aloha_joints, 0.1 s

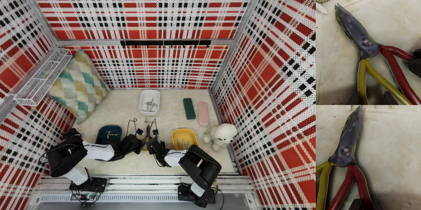R joints 53 97 33 17 21 28, 273 -47 15, 66 28 -70, 30 -95 -10, 13. L joints -49 96 30 21 -8 -17, 266 34 18, 57 -44 -69, -51 -85 13, 26. Camera -72 -103 892, 61 5 -79, 8 -100 0
[-0.853, 1.668, 0.532, 0.367, -0.145, -0.301, 0.30, 0.917, 1.696, 0.568, 0.296, 0.368, 0.490, 0.15]

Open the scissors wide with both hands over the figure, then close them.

[-0.887, 1.677, 0.532, 0.355, -0.102, -0.331, 0.28, 0.915, 1.699, 0.568, 0.303, 0.364, 0.500, 0.00]
